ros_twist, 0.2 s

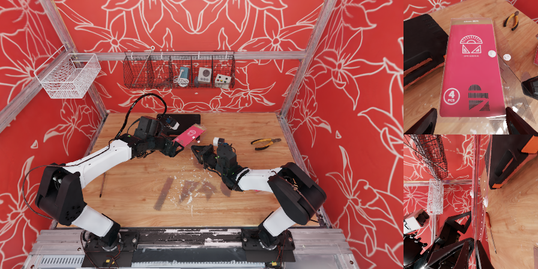R 316 -18 185, 67 73 -14, -9 -10 -99, 10. L 345 68 180, 49 -57 -66, -66 -74 14, 80. Camera -197 -51 848, 67 0 -74, -1 -100 0

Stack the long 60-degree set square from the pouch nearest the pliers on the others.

right_twist: {linear: {x: 0.007, y: 0.011, z: -0.004}, angular: {x: 0.00, y: 0.00, z: 0.00}}
right_gripper: {position: 0.010}
left_twist: {linear: {x: 0.000, y: 0.000, z: 0.000}, angular: {x: 0.00, y: 0.00, z: 0.00}}
left_gripper: {position: 0.039}
